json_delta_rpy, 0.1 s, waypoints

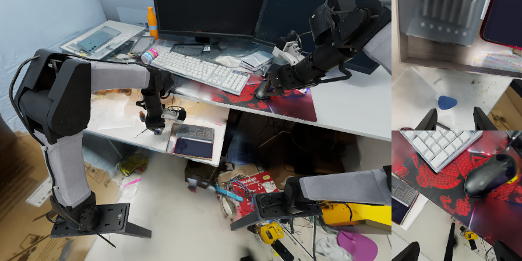R 286 -280 262, 42 14 -90, 28 -96 -1, 86. L 317 122 43, -5 -1 -100, -100 2 5, 43. Camera -89 14 578, 59 -7 -81, -7 -100 3

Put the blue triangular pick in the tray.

{"right": {"position": {"x": -0.7, "y": 0.0, "z": 0.1}, "rotation": {"roll": 0.0, "pitch": 0.0, "yaw": 0.3}}, "left": {"position": {"x": 11.2, "y": 15.2, "z": 8.0}, "rotation": {"roll": 0.5, "pitch": -2.3, "yaw": -0.1}}}
